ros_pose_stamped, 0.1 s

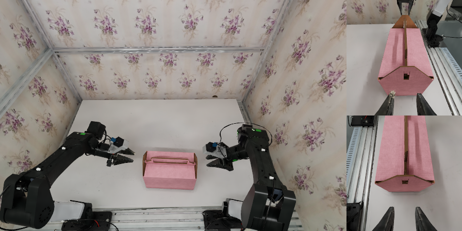R 187 -220 190, 5 73 -69, 100 -5 1, 29. L 211 115 192, -6 -91 -40, -100 6 1, 31. Camera -141 -57 885, 65 -1 -76, -1 -100 1
right_pose: {position: {x: 0.1871, y: -0.2199, z: 0.1903}, orientation: {x: -0.664, y: -0.634, z: -0.291, w: 0.269}}
right_gripper: {position: 0.0294}
left_pose: {position: {x: 0.2106, y: 0.1150, z: 0.1924}, orientation: {x: 0.577, y: -0.607, z: 0.370, w: 0.401}}
left_gripper: {position: 0.0312}

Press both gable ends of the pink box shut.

right_pose: {position: {x: 0.1884, y: -0.2063, z: 0.1877}, orientation: {x: -0.663, y: -0.636, z: -0.290, w: 0.269}}
right_gripper: {position: 0.0304}
left_pose: {position: {x: 0.2085, y: 0.1022, z: 0.1878}, orientation: {x: 0.576, y: -0.609, z: 0.369, w: 0.401}}
left_gripper: {position: 0.0325}
